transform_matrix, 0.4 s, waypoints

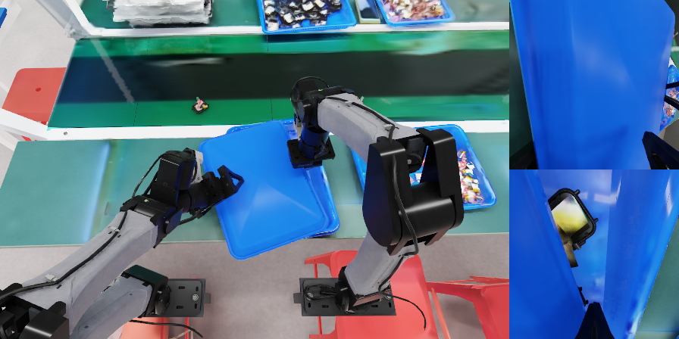R 313 -142 40, -3 -5 -100, 16 -99 4, 0. L 241 64 57, 43 -56 -71, 23 -69 69, 92. Camera -5 1 704, 42 -1 -91, -1 -100 1
right matrix: 0.987 0.159 -0.033 0.313 0.158 -0.986 -0.048 -0.142 -0.040 0.042 -0.998 0.040; gripper: 0.000
left matrix: 0.875 0.232 0.425 0.241 0.456 -0.689 -0.563 0.064 0.163 0.687 -0.708 0.057; gripper: 0.092

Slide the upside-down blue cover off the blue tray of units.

right matrix: 0.988 0.157 -0.010 0.301 0.157 -0.988 -0.003 -0.075 -0.011 0.001 -1.000 0.034
left matrix: 0.895 0.190 0.404 0.251 0.414 -0.692 -0.592 0.113 0.167 0.697 -0.698 0.063
